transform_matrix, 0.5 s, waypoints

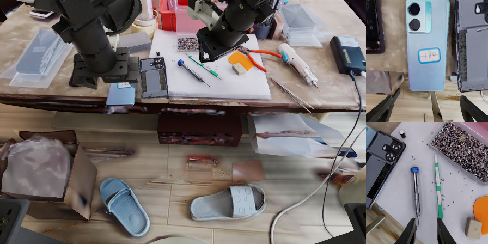R 363 -51 87, 39 29 -87, 61 -79 1, 28. L 289 167 63, 28 1 -96, 4 -100 0, 89. Camera -86 4 417, 60 1 -80, 1 -100 0
right matrix: 0.692 0.609 0.388 0.363 0.536 -0.793 0.290 -0.051 0.484 0.007 -0.875 0.087; gripper: 0.028
left matrix: 0.960 0.040 0.277 0.289 0.038 -0.999 0.011 0.167 0.277 0.000 -0.961 0.063; gripper: 0.089

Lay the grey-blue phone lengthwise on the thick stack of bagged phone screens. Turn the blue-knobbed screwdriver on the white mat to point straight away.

right matrix: 0.654 0.651 0.385 0.371 0.557 -0.759 0.336 -0.021 0.511 -0.005 -0.860 0.083; gripper: 0.027
left gripper: 0.088
